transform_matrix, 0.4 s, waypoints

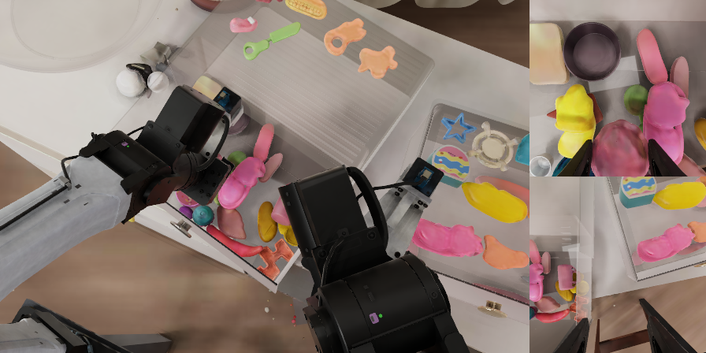R 282 -59 217, 44 -10 -89, -19 -98 2, 54. L 334 188 63, 40 -5 -91, -18 -98 -3, 51. Camera 153 7 779, 27 13 -96, 43 -91 0
right matrix: 0.881 -0.186 0.436 0.282 -0.160 -0.982 -0.097 -0.059 0.446 0.015 -0.895 0.217; gripper: 0.054
left matrix: 0.898 -0.178 0.403 0.334 -0.175 -0.984 -0.046 0.188 0.404 -0.029 -0.914 0.063; gripper: 0.051

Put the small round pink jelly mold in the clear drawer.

right matrix: 0.880 -0.187 0.436 0.282 -0.160 -0.982 -0.098 -0.059 0.446 0.016 -0.895 0.217
left matrix: 0.870 -0.200 0.450 0.351 -0.176 -0.980 -0.096 0.180 0.460 0.004 -0.888 0.051; gripper: 0.063
